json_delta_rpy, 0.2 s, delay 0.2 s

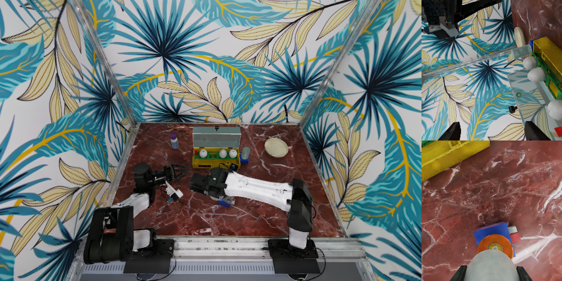R 203 -18 152, 40 -24 -88, -51 -86 0, 44. L 274 156 194, 35 -94 -4, 25 13 -96, 58. Camera -106 55 889, 62 -1 -78, 0 -100 1

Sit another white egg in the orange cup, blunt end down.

{"right": {"rotation": {"roll": 0.1, "pitch": 0.1, "yaw": -0.2}, "grip": 0.44}}
